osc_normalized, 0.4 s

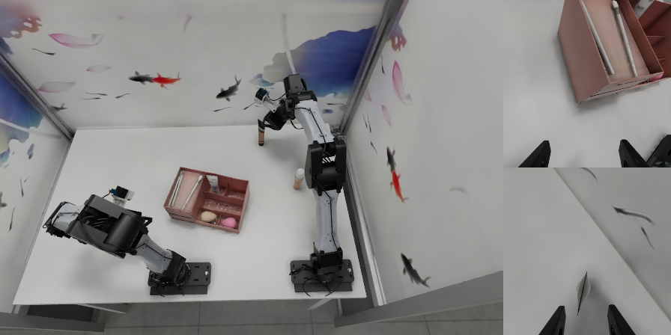R 524 -72 155, 35 54 -77, 84 -55 -1, 38. L 161 347 113, 46 -61 -64, -50 -78 38, 60. Camera -191 -20 990, 52 1 -85, -2 -100 -2

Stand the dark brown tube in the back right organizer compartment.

[0.018, 0.052, -0.132, -0.002, 0.013, -0.260, 0.19, 0.000, 0.000, 0.000, 0.000, 0.000, 0.000, -0.27]
